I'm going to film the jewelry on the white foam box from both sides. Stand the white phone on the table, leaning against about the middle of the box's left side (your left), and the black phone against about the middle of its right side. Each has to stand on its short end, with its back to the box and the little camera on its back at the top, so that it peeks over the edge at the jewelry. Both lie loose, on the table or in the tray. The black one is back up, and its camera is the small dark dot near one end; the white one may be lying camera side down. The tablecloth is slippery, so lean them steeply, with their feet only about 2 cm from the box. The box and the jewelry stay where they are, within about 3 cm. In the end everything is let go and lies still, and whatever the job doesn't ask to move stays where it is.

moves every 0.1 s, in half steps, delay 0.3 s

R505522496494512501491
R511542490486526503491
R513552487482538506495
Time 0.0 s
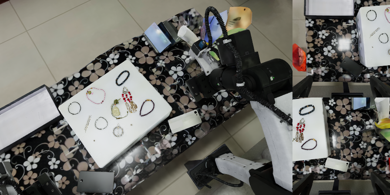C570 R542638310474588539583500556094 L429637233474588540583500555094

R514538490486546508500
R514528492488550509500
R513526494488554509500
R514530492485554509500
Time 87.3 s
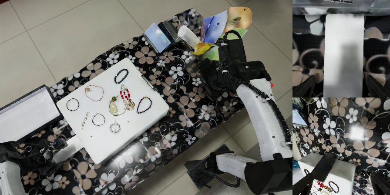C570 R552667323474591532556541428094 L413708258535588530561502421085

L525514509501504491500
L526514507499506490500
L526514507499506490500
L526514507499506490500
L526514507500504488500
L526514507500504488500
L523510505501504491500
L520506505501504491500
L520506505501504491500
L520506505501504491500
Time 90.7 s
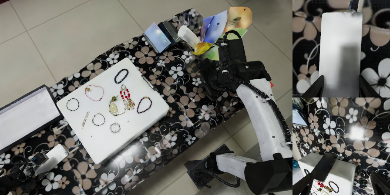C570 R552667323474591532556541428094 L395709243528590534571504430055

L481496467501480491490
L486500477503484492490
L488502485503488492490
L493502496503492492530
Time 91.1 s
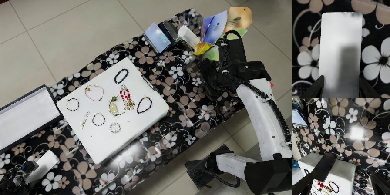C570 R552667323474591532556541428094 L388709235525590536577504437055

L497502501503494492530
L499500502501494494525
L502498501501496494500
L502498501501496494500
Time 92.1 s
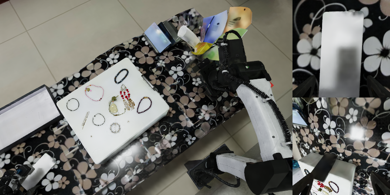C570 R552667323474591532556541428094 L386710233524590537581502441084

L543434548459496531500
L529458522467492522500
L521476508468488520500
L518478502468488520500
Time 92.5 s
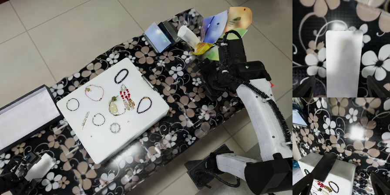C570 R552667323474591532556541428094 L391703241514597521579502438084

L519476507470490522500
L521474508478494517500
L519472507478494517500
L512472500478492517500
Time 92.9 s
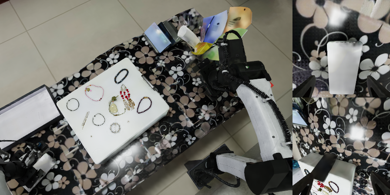C570 R552667323474591532556541428094 L394702245504600505580500439084

L512472500477494519500
L511474505480496518500
L510476504484496514500
L506480501478496517500
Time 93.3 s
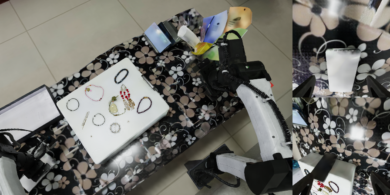C570 R552667323474591532556541428094 L397702248497600495580499440084

L503486499469496523500
L503490499470496522500
L506500494477496511500
L504500486482496506500
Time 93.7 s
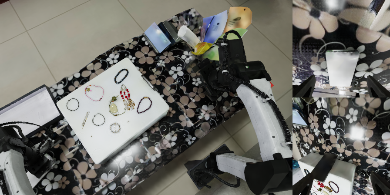C570 R552667323474591532556541428094 L398700249489598487580501440084

L500496486489496503500
L497492489492496502500
L501494491493496500500
L501494491493496500500
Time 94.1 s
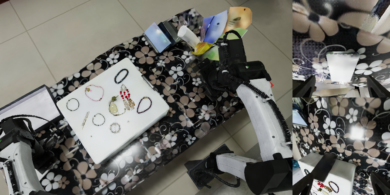C570 R552667323474591532556541428094 L399700251483596479580501440084

L501496491493498500500
L501496491493498500500
L503496492493498500500
L503498492493498500500
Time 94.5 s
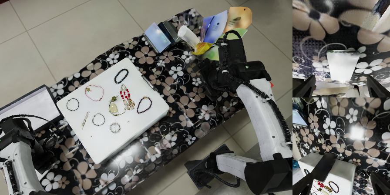C570 R552667323474591532556541428094 L399700250482596478580501440084

L503498492494498499500
L503498492494498499500
L503498492494498499500
L503498492494498499500
L503498492494498499500
L501498494
L501498494
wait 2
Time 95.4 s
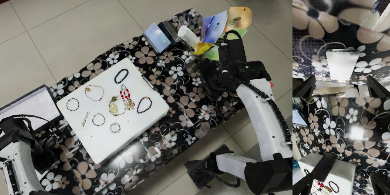C570 R552667323474591532556541428094 L399700250482596477580500440084

hold
hold
L502518501499504502500
L502532504499508502500
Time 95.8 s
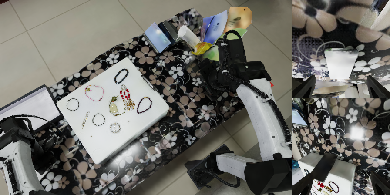C570 R552667323474591532556541428094 L399699249483595475581499441084

L502536504500508500500
L501542503502508501500
L497542508503508502500
L499542509503508502500
L495532511503508502500
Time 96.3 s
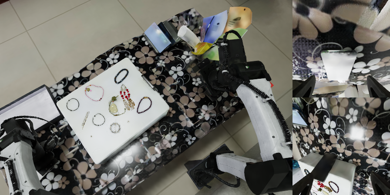C570 R552667323474591532556541428094 L399702248483595474581498441084

L496532510503508502500
L498532511503508502500
L500532507502508501500
L499532509502508501500
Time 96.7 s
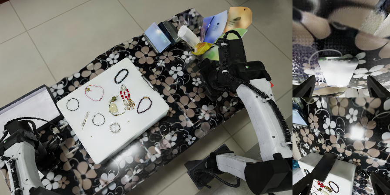C570 R552667323474591532556541428094 L399705248483595474580499441084

L500532507502508501500
L500528507502508501500
L500522507502508501500
L500518507502508501500
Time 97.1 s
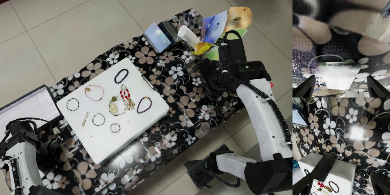C570 R552667323474591532556541428094 L399708248482595475580499440084

L500518507502508501500
L501516506502508501500
L501516506502508501500
L501516506500508500500
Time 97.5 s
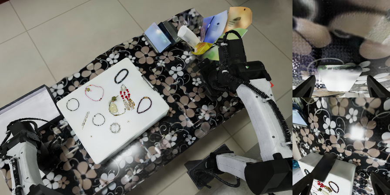C570 R552667323474591532556541428094 L399709249482595475580499440084

L501516506500508500500
L501516506502508501500
L501514506502508501500
L501514506502508501500
L501512506502508501500
L501512506502508501500
L501512506502508501500
L501512506502508501500
L501512506502508501500
L501510506502506501500
L500506507
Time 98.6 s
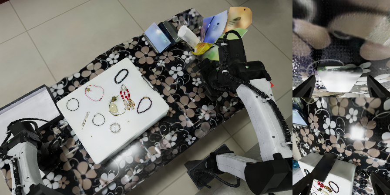C570 R552667323474591532556541428094 L399709248482595475580499440084

L500506507
L502506508
L502506508
L502504508
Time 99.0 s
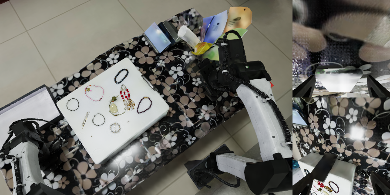C570 R552667323474591532556541428094 L399710248481594474579499438084

L502504508
L502504508506502499460
L502504508506502499460
L505502503504500498460
L505502503503500495460
L505502503503500495460
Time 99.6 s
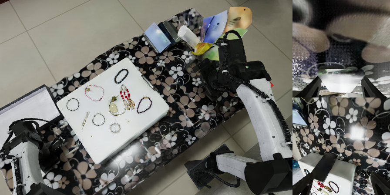C570 R552667323474591532556541428094 L399710249480594474578500438060

L507502504503500495460
L511482502507500493490
L514462500512502489490
L524430499521504478490
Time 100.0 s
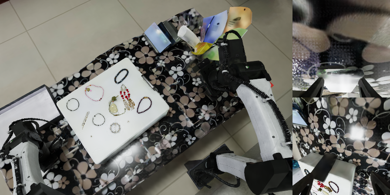C570 R552667323474591532556541428094 L398710249479594474578500438056

L539400501532506468490
L549382504541506460490
L552372511545506457490
L554380515547506458490
L558388517548508457490
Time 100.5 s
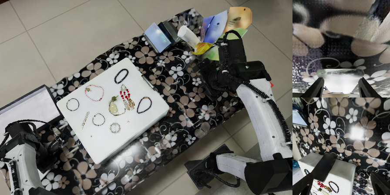C570 R552667323474591532556541428094 L401706249488597480576497435056

L562400517546508456490
L562402522548508457490
L563404527550506458490
L563402532551506456490
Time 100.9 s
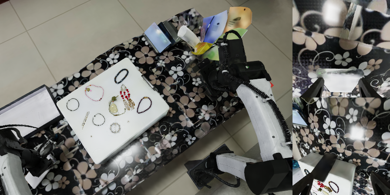C570 R552667323474591532556541428094 L406696250506600499574495432056

L561404535552506457490
L558406539553506455490
L560416540552504454490
L561420542553504453490
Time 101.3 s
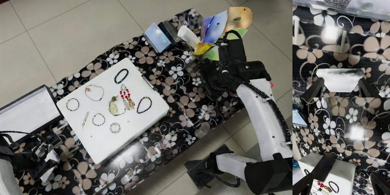C570 R552667323474591532556541428094 L413690253526595515569492428056

L560430547552504450490
L559436549550504449490
L545448537538500458490
L541454537534500460490
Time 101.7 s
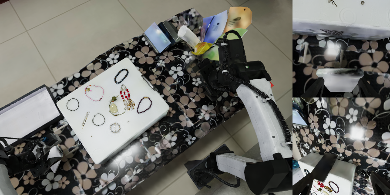C570 R552667323474591532556541428094 L419684258543585532565496424056

L537454535533498462490
L537456535530498462490
L537458532528498463490
L534458528523496467490
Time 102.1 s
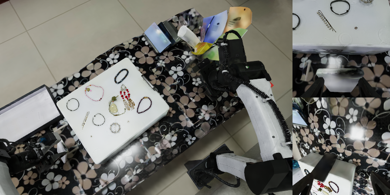C570 R552667323474591532556541428094 L424682263555572542561499421056

L531458526522496469490
L532460524519496469490
L534464526517496468490
L532464524516496470490
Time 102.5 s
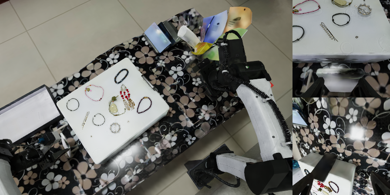C570 R552667323474591532556541428094 L426682267561563547560501420056

L529464518512496472490
L525464513510496476490
L521464508508494476490
L521464508508494476490
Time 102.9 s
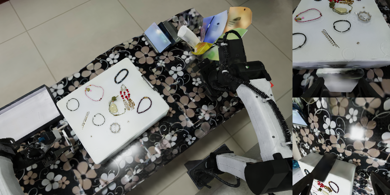C570 R552667323474591532556541428094 L428682269565558550559503419056

L519464507505494477490
L519466507505494477490
L519466507505494477490
L519466507505494477490
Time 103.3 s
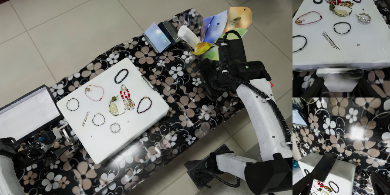C570 R552667323474591532556541428094 L429681270565556551559504419056

L519464507506494478490
L519464507506494478490
L518464509506494478490
L519464507505494477490
L519464507505492477490
L519464507505492477490
L518464509505492480490
L516466508505494480490
L516466508505494480490
L516466508505494480490
L516464508505492480490
L516464508504494479490
L516468508505494480490
L515468507504494482490
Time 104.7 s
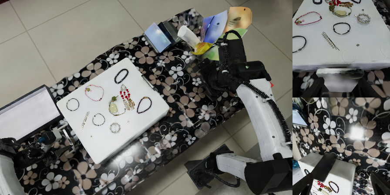C570 R552667323474591532556541428094 L429681270566556551559504419056

L514470508506494483490
L512470507505494484490
L512470507505494484490
L517470511503494483490
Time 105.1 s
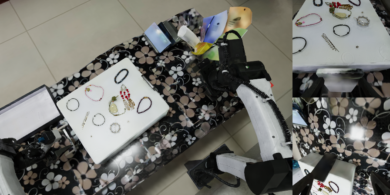C570 R552667323474591532556541428094 L430681270567554551559503419056

L521468515502494485490
L524468522504494486490
L523470524503494488490
L517470522505492489490
L511474521505492489490
L506478520506492490490
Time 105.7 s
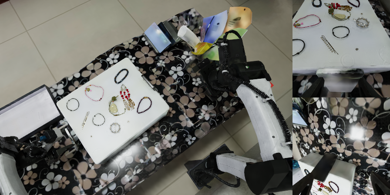C570 R552667323474591532556541428094 L431681271568554550558501419056

L506480518506492490490
L506482518508492491490
L506484518506492490490
L505484515507492488490
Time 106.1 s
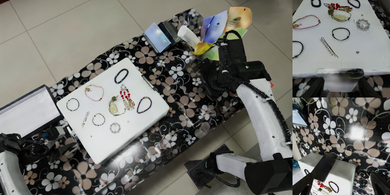C570 R552667323474591532556541428094 L433681272568554549558500419056

L506482513506492490490
L506482513506494490490
L507482511506494490490
L505482510506494490490
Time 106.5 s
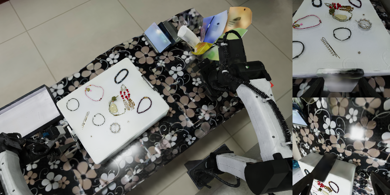C570 R552667323474591532556541428094 L432681273568554550559501419056

L505482510506494490490
L505482510506494490490
L505482510506494490490
L505482510506494490490
L505482510505494491490
L504484509504496493490
L503488507503496495490
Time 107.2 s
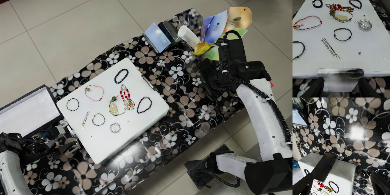C570 R552667323474591532556541428094 L433681273568553550559501419056

L502488504
L502490504
L501490503
L501490503
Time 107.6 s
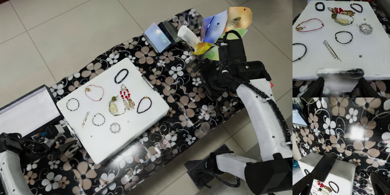C570 R552667323474591532556541428094 L433681274569551552561500421056

L501490503
L501490503
L501490503
L501490503
L501490503
L502492501
L502492501
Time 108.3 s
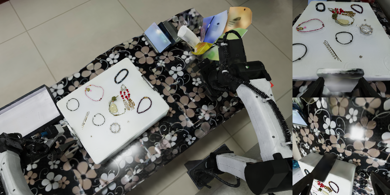C570 R552667323474591532556541428094 L433680274569550553561499421055

L500492500
L500494500
L500494500
L500496500
L500500500
L500500500
L500502500
L500500500501500503539
L500500500501500503539
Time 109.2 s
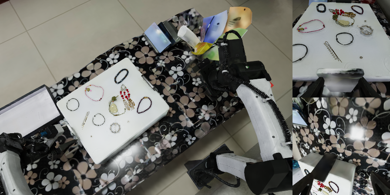C570 R552667323474591532556541428094 L433680274569549553561499421055

L501500498501502503531
hold
hold
hold
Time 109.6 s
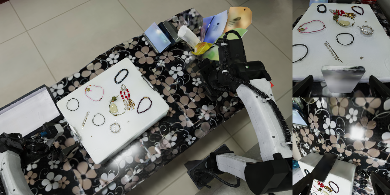C570 R552667323474591532556541428094 L433680275569549554562499421092

L500502496
L491496488
L480488478498500503500
L461480460496494507500
L449472445492488509500
L453476447491488511500
L459474444489486514500
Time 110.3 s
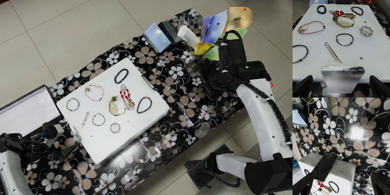C570 R552667323474591532556541428094 L433680274569548554562500421093

L472472447488484516500
L477476446485482517500
L474484451486482515500
L469494459488484516500
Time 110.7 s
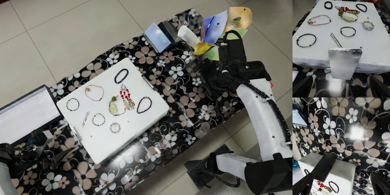C570 R552667323474591532556541428094 L426678268564550558568500426093

L472502466488484516500
L475504468488486516500
L476500471488486516500
L472498473491486515500
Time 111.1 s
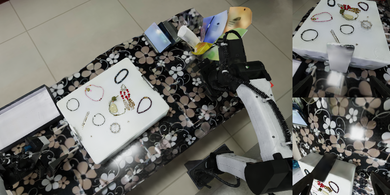C570 R552667323474591532556541428094 L424675263557555561573499432093

L473498471491486515500
L475500473491486515500
L476498478492490514500
L480498483494492513500
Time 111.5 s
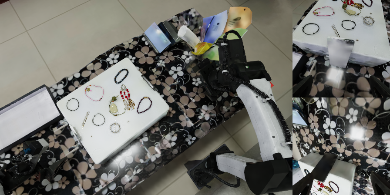C570 R552667323474591532556541428094 L423675260553558562577498436093

L481498486495494511500
L482498487495494511500
L482496487495496511500
L483496485495496511500
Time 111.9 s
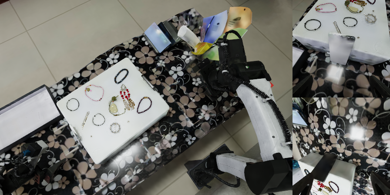C570 R552667323474591532556541428094 L422675258550560562579498439093

L485496486495496511500
L485496486495496511500
L485496486495496511500
L485496486495496511500
L485496486495496511500
L486496489496496510500
L490500494
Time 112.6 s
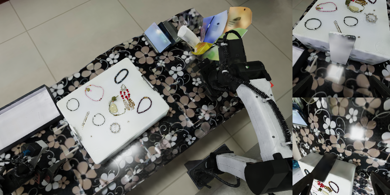C570 R552667323474591532556541428094 L422676258549561562579499439093

L495502497
L498504499
hold
hold
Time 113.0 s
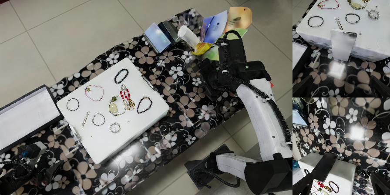C570 R552667323474591532556541428094 L420675257545564562580501440093

hold
hold
hold
hold
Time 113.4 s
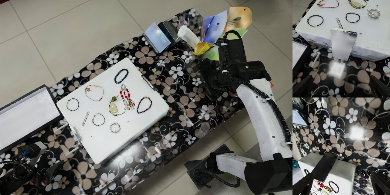C570 R552667323474591532556541428094 L420675257545564562580501441093

hold
hold
hold
hold
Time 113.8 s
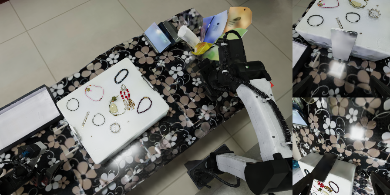C570 R552667323474591532556541428094 L420675257545564562580501441093

hold
hold
hold
hold
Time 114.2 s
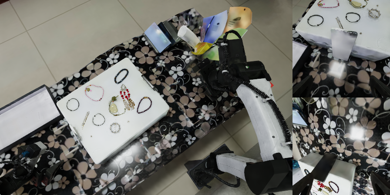C570 R552667323474591532556541428094 L420675257545564562580501441093

done
